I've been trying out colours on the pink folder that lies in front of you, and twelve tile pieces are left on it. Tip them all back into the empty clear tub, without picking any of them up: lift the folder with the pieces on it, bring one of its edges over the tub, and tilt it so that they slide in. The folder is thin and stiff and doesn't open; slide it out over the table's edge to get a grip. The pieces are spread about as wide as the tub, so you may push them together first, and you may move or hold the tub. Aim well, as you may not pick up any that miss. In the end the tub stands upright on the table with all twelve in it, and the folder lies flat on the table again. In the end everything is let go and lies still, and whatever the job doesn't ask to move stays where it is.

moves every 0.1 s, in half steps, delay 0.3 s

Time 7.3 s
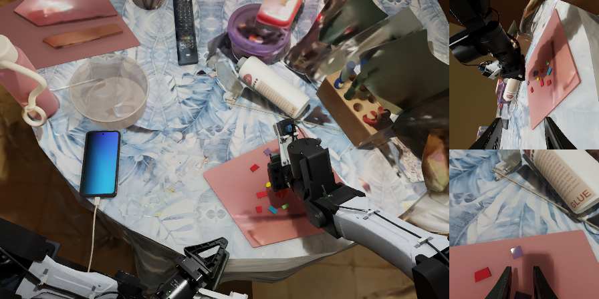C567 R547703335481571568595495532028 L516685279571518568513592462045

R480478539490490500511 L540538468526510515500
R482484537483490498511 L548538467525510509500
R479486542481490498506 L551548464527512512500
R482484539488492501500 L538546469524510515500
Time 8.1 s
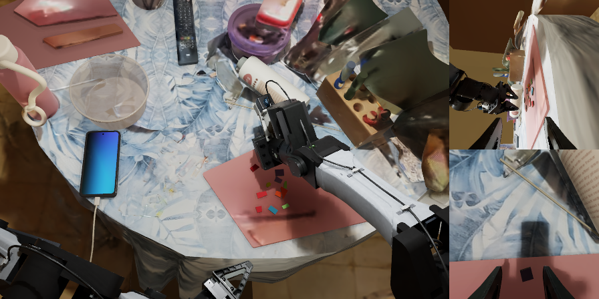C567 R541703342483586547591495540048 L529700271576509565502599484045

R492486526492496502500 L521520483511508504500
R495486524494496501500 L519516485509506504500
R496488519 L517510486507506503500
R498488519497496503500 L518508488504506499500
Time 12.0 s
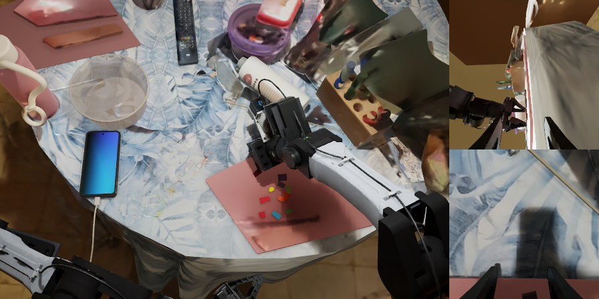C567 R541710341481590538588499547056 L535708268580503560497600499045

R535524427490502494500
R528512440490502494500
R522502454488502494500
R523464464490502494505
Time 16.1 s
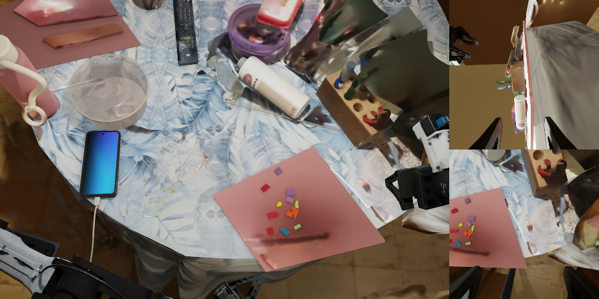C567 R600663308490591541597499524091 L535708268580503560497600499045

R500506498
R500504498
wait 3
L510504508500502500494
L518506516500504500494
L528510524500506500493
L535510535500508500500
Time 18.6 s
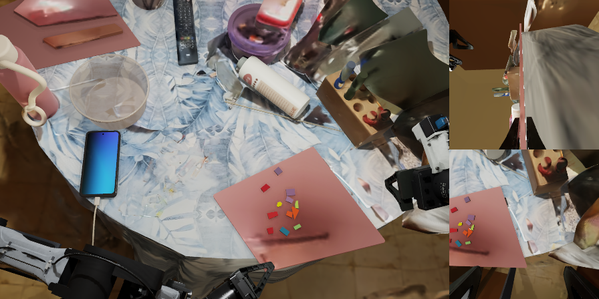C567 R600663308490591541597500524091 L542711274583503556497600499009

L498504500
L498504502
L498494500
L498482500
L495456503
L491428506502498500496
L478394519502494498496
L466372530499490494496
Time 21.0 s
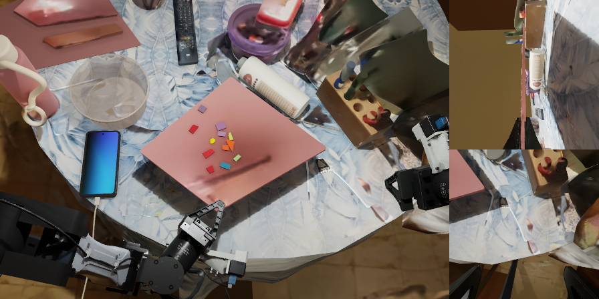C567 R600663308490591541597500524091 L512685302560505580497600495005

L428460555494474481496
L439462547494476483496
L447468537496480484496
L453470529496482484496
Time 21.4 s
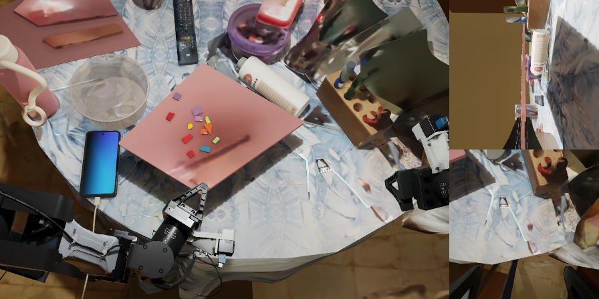C567 R600663308490591541597500524091 L504683311551505586500600494005

L455470529496482484496
L459468526496484482496
L464470522496486484496
L467474518497486486496
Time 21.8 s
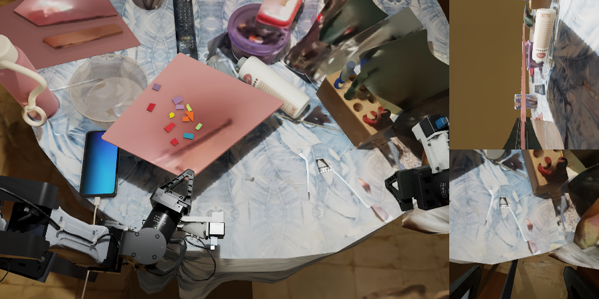C567 R600663308490591541597500524091 L498682316544506589501600493005

L474476512499488486496
L472474512499490486496
L470474513499490486496
L469474515499488486496
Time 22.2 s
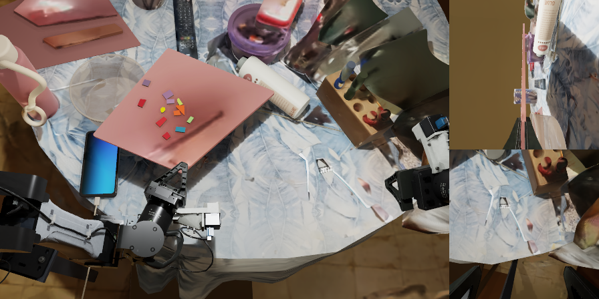C567 R600663308490591541597500524091 L495681319541507591503600491005

L472472512499490486496
L477474509499490486496
L479476507499492488496
L483476506499492488496
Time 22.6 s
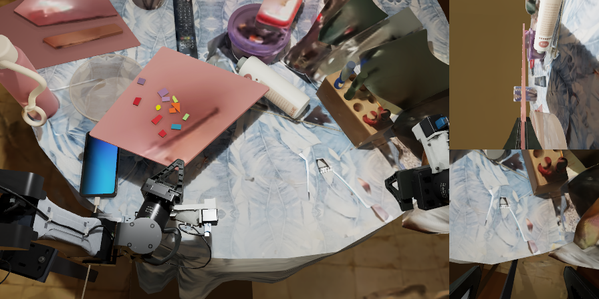C567 R600663308490591541597500524091 L493681321539507592504600491005

L482476504499492488496
L482476504499492488496
L482476504499492488496
L484480504500494490496
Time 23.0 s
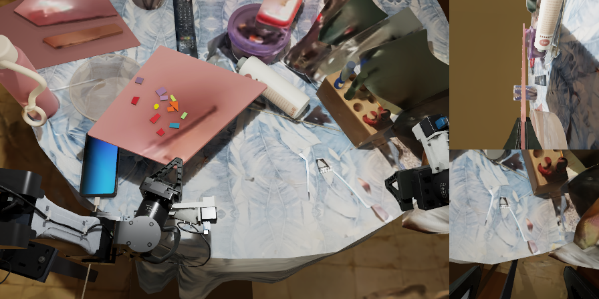C567 R600663308490591541597500524091 L492681321538507592504600491005

L490490502501496494496
L494498501
hold
hold
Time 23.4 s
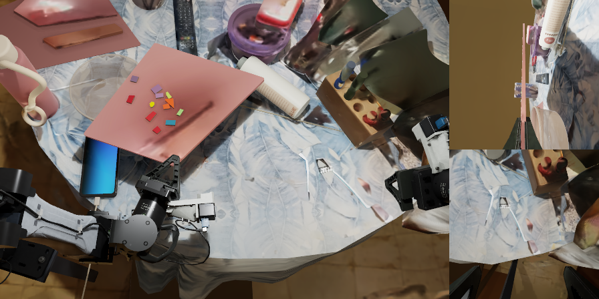C567 R600663308490591541597500524091 L491678322536505593509599491005

hold
hold
hold
hold
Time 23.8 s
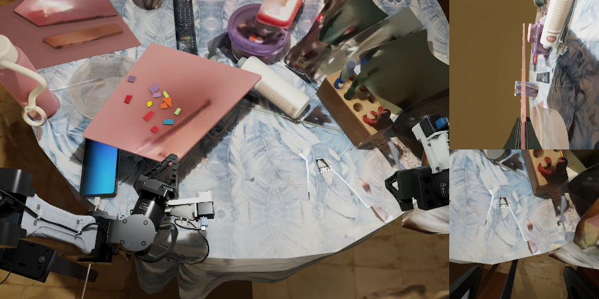C567 R600663308490591541597500524091 L490677322535505594511599491005

hold
L500496500498498498496
L498490500493498495496
L497474503488498484496
L497452505484496467496
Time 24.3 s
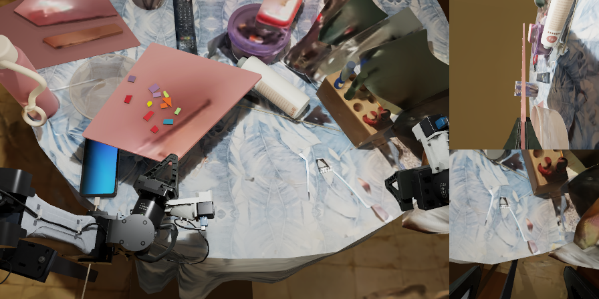C567 R600663308490591541597500524091 L490677322535505594511599491005

L501444506483496463496
L506446507485498462496
L510446506485500462496
L509448504486502466496
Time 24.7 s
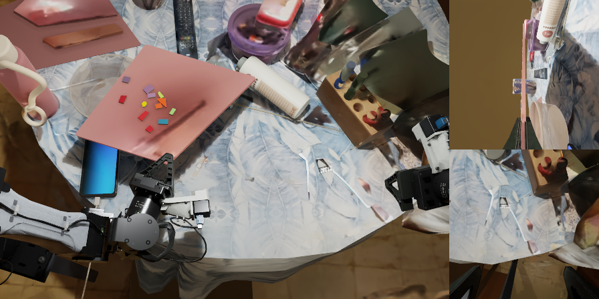C567 R600663308490591541597500524091 L487677323533510594508599487005

L511448504487502468496
L511446504487500468496
L509448504487500470496
L508448506489500468496
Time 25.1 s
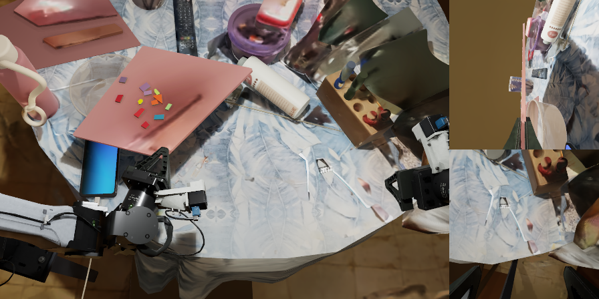C567 R600663308490591541597500524091 L486672324533512593517597481005

L508446506489500468496
L506448507488500472496
L506448507488500472496
L506446507489500470496
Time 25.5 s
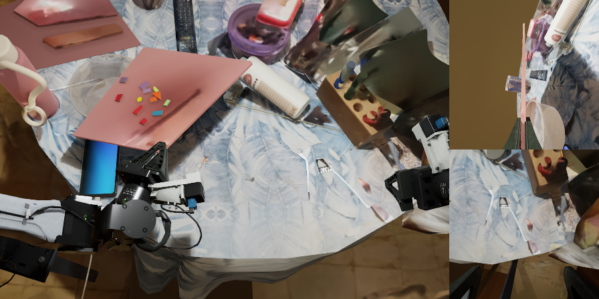C567 R600663308490591541597500524091 L485668325534515593525594476005

L509454504492500473496
L511462502493502479496
L512470499496502484496
L512472499497500486496
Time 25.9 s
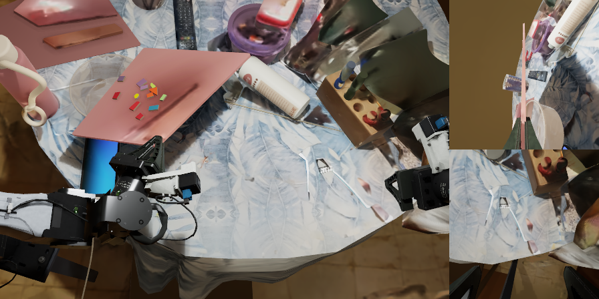C567 R600663308490591541597500524091 L483664326535517592532590471005

L510472500497500488496
L510472500499500488496
L508476500500500490496
L504486501
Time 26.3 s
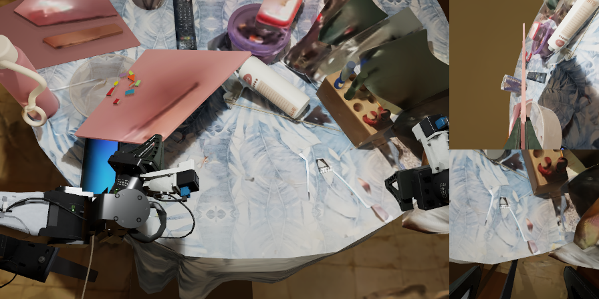C567 R600663308490591541597500524091 L484663326536518592535589470005

L504492499
hold
hold
hold
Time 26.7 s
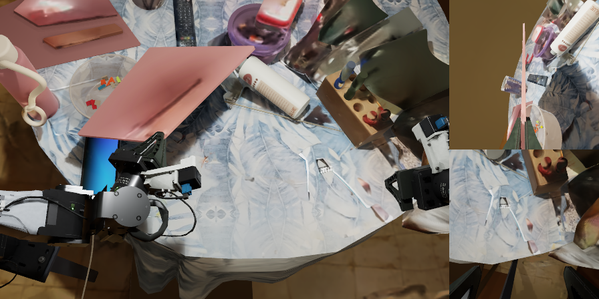C567 R600663308490591541597500524091 L485660326536516592538587469005

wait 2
L502508498503500503496
L505516497506500509496
L512542489515502523496
L514574482523502540496
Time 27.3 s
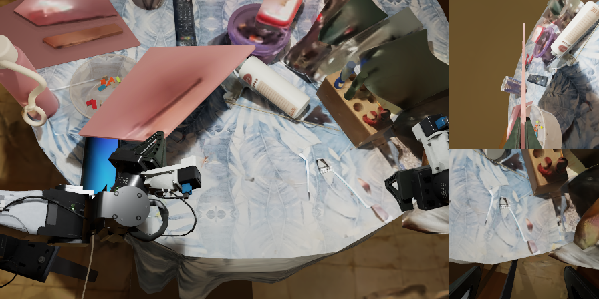C567 R600663308490591541597500524091 L485659326537516592539587469005

L520602469527502557496
L521616458530504569496
L512592464526504562496
L517576457523506554496
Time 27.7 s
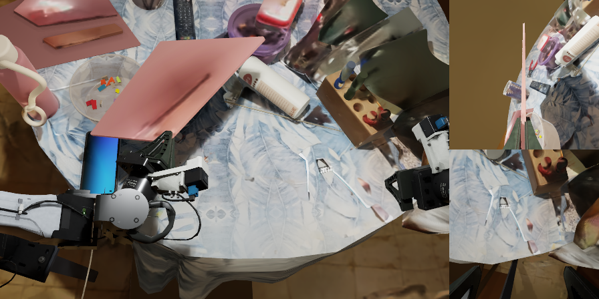C567 R600663308490591541597500524091 L489660325537508592543587475005

L525562449521506547496
L541560437517510541496
L533544454514508534496
L536530453512508524496
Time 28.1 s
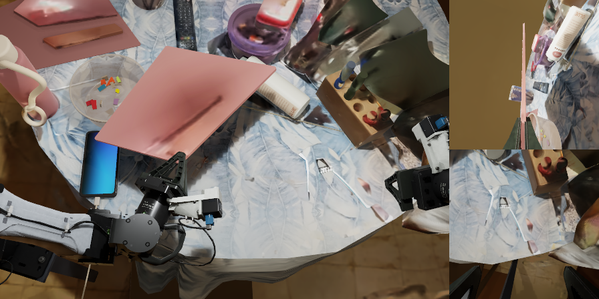C567 R600663308490591541597500524091 L495670319539504592525595485005

L541526446510510518496
L554532432509514521496
L537532447509512521496
L538530448508510519496
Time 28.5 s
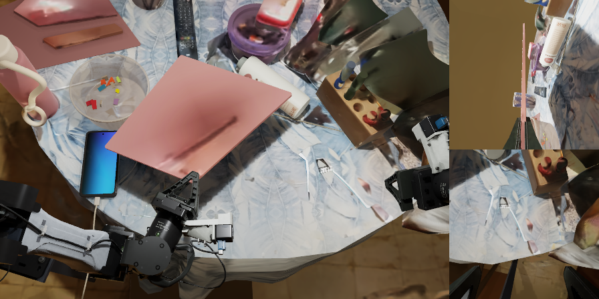C567 R600663308490591541597500524091 L502674311543503590516598489005

L543534445508510519496
L554536432508514519496
L539534446508512519496
L539536446510512518496
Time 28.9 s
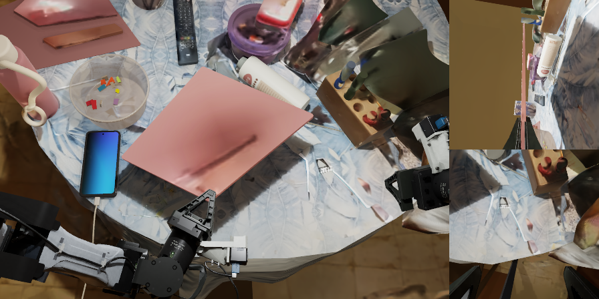C567 R600663308490591541597500524091 L510675302549502587512599491005

L546538442511512520496
L556542430511516520496
L541540444508514519496
L537550447510514518496
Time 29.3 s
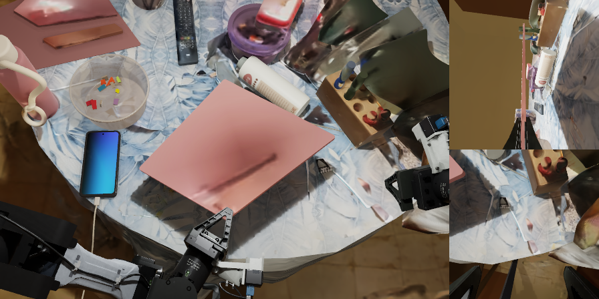C567 R600663308490591541597500524091 L518676294553501585510599492005

L543562445510514518496
L551574435511516520496
L537564447510514518496
L530574458508514517496
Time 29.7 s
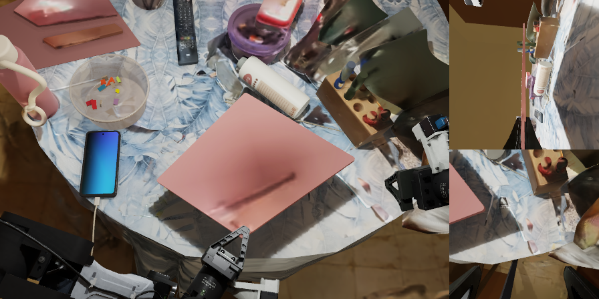C567 R600663308490591541597500524091 L525678286557501582508600494005

L525590466507512515496
L525604466507512515496
L517594467508512517496
L512584471507512515496
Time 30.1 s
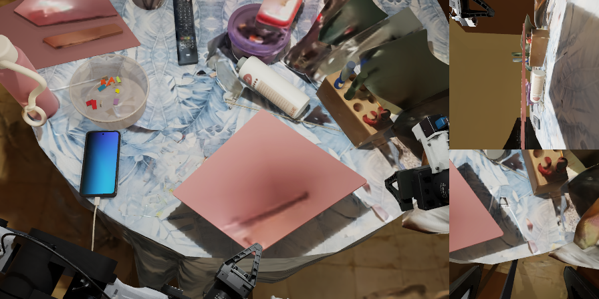C567 R600663308490591541597500524091 L532685280560501580505600495005

L511568475506512509496
L511568477507510511496
L508570480507510515496
L504564481507510515496
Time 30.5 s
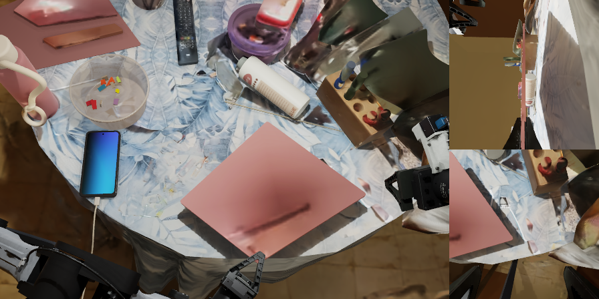C567 R600663308490591541597500524091 L534695277562501578503600496005

L502552481507510513496
L500548484505508511496
L500548484505508511496
L501552485505508511496
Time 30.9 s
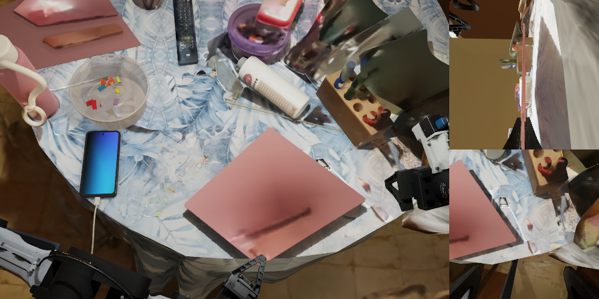C567 R600663308490591541597500524091 L536700277563501578502600497005

L499556486505508511496
L497556488505508511496
L497548488504508509496
L497540488504508509496
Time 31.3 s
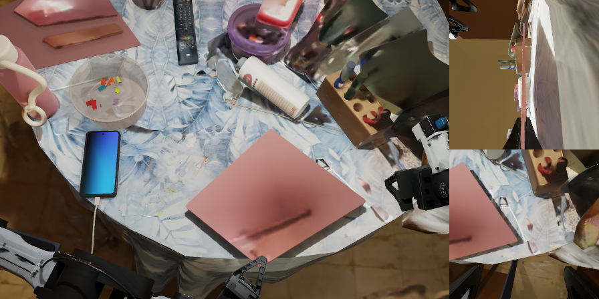C567 R600663308490591541597500524091 L536702276563501578502600497005

L497536488504508509496
L497536488504508509496
L497536488504508509496
L497536488505506511496
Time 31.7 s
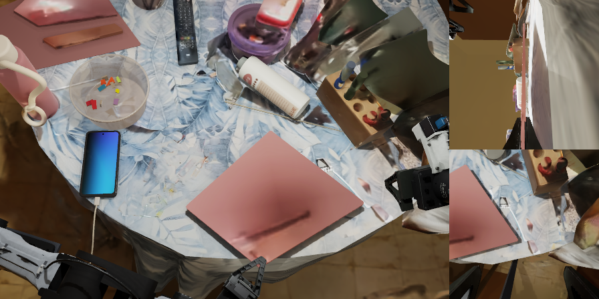C567 R600663308490591541597500524091 L536705276563501577502600497005

L495532489504506509496
L498518490504504507496
L499510494503502505496
L498504498
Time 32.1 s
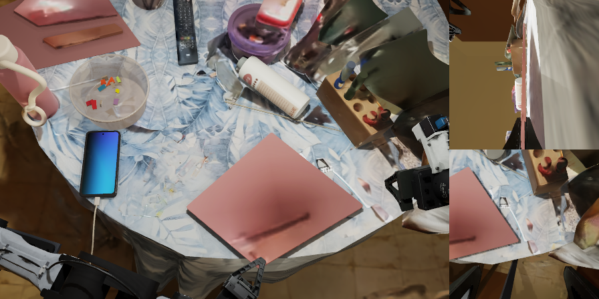C567 R600663308490591541597500524091 L536707276564502577500600498005

L498504500
L498504502
L498504502
hold
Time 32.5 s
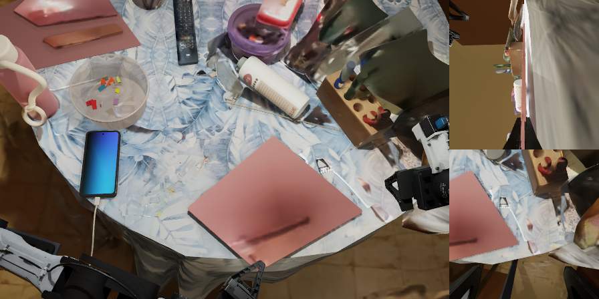C567 R600663308490591541597500524091 L536708275566502575498600499005

hold
hold
hold
L498504500
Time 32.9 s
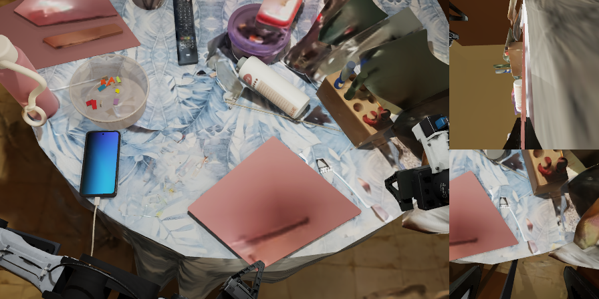C567 R600663308490591541597500524091 L536709275566502575497600499005

L498510500
L500514500
L500518500
L498516500500500500516
L496514501500500502516
L498510500500500502512
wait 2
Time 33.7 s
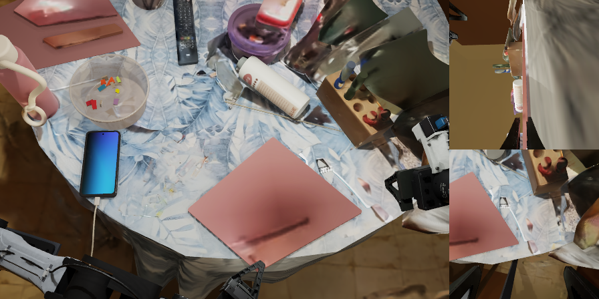C567 R600663308490591541597500524091 L536710275565502576498600499014

hold
L498504500500502498521
L498502500500502498521
L498504500500500500510
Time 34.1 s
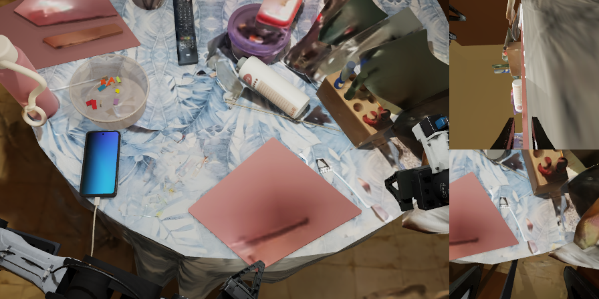C567 R600663308490591541597500524091 L536711275565502576497600499020

hold
hold
hold
L489500488500500500505
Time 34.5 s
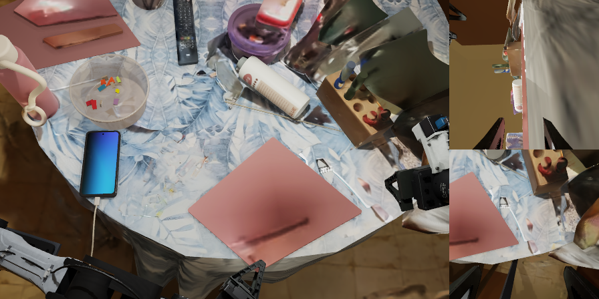C567 R600663308490591541597500524091 L536711275565502576498600499040

L479500478500500500505
L467498464500500500513
L461496464500498500511
L462490470498496498506
L468482478497494495500
L474476485496494493500
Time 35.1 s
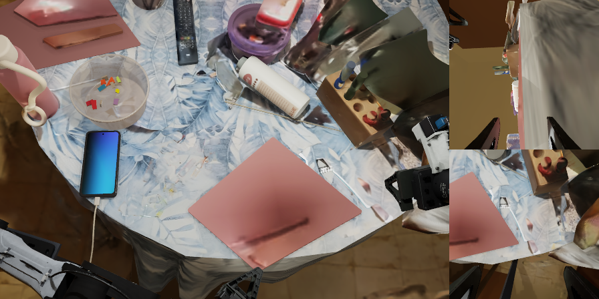C567 R600663308490591541597500524091 L534712270567503574496600500052

L482472494496494493500
L485470495496494493505
L487468495494494491505
L486466491494496491500
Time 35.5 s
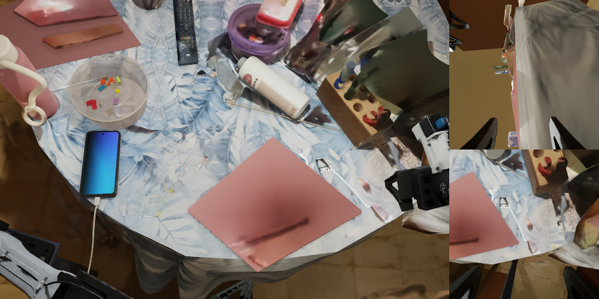C567 R600663308490591541597500524091 L529714265568503574494600501055

L487464489494496491500
L487462487494496491500
L492458492493496489500
L495456497493496489500
